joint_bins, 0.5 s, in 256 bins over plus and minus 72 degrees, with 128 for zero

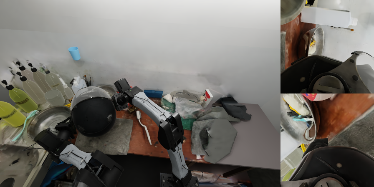R joints 46 120 116 -49 -11 102, 359 178 199, 27 54 -79, -71 -44 -55, 47. L joints 69 51 22 2 58 -71, 220 406 189, 96 13 -25, 23 13 96, 47. Camera -119 0 837, 68 3 -73, 8 -100 3

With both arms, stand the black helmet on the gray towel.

132 136 123 141 130 129 10 135 155 119 160 132 132 9
